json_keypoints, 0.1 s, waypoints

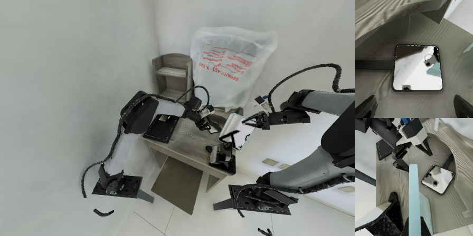R 290 -298 176, 28 79 -55, 78 -52 -35, 10. L 379 -136 53, 15 -73 -67, -95 -29 9, 92. Camera -75 4 564, 69 8 -72, 8 -100 -3
{"right": {"points": [257.0, -392.9, 242.7, 278.5, -290.7, 181.7, 301.6, -306.1, 171.2]}, "left": {"points": [360.8, -48.8, 133.4, 325.9, -152.1, 58.2, 432.7, -120.2, 48.1]}}

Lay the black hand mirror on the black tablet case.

{"right": {"points": [256.9, -392.4, 243.0, 282.6, -293.4, 179.5, 298.3, -303.9, 172.7]}, "left": {"points": [361.5, -57.6, 120.4, 326.8, -161.0, 44.8, 434.8, -128.2, 35.3]}}
